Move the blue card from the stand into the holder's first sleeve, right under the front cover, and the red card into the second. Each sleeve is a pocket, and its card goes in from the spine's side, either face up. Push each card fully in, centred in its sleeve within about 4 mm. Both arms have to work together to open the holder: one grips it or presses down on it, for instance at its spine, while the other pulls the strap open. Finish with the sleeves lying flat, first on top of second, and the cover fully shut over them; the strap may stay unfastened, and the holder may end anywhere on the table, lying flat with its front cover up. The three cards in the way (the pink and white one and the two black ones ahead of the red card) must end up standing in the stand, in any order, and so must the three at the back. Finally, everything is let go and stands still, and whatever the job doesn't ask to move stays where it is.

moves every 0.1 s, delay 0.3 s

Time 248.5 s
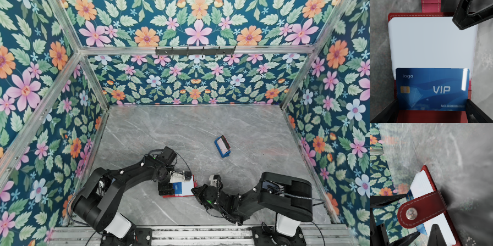C552 R502726327436555553543583465000 L478726333525597504506503400084

R509516494497498492500 L498502499
R509516494497498493500 L498502499
R509516494497498493500 L498502499
R509516494497498493500 L496501498
R509516494497498493500 L493501498
R509516494497498493500 L492501498
R509516494497498493500 L490501497
R509516494497498493500 L491502497
R509516494497498493500 L490502497
R509516494497498493500 L491502497
R509516494497498493500 L491502497
R509516494497498493500 L491501497
R509516494497498493500 L491501497
R509516494497498493500 L491501497
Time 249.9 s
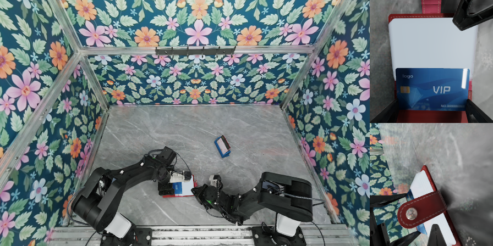C552 R502726327436555553543583465000 L478726333527596504506503400084

R509516494497498492500 L492501497
R509516494497498492500 L495501497
R509516494497498493500 L497500497
R509516494497498493500 L503497499
R509516494497498493500 L505496501
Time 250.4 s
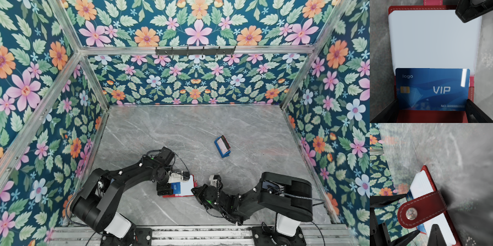C552 R502726327436555553543583465000 L475727333524597504506503400084

R509516494497498493500 L505496501
R509516494497498493500 L505497501
R509516494497498493500 L505497501
R509516494497498492500 L504497501
R509515494497498493500 L504498502
R509516494497498493500 L503498502
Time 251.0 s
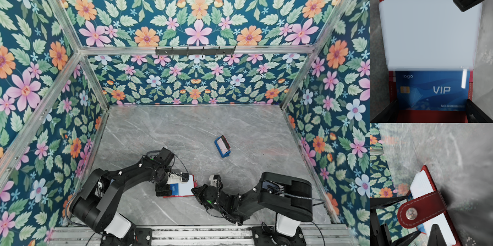C552 R502726327436555553543583465000 L475727332523597504506503400084

R509516494497498493500 L503498502
R509516494497498493500 L502499502
R509515494497498493500 L502499502
R509516494497498493500 L501499502
R509516494497498493500 L501499502
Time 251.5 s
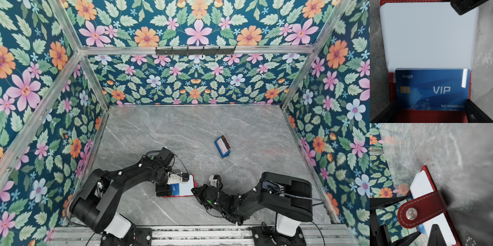C552 R502726327436555553543583465000 L475727332524597504506502400084

R509516494497498493500
R509516494497498493500
R509516494497498493500
R509516494497498493500 L500501501
R509516494497498493500 L500502501
R509516494497498493500 L501502501
R509516494497498493500 L503502501
R509516494497498493500 L503502501
R509516494497498493500 L504503501
R509516494497498492500 L504503500
R509516494497498493500 L504504499
R509516494497498493500 L504504499
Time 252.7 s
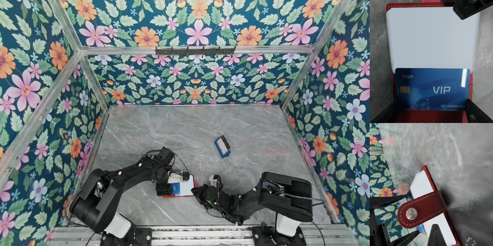C552 R502726327436555553543583465000 L476726333525597505506503400084

R509516494497498493500 L503504499
R509516494497498493500 L502504500
R509516494497498493500 L501504500
R509516494497498493500 L501504499
R509516494497498493500 L501504499
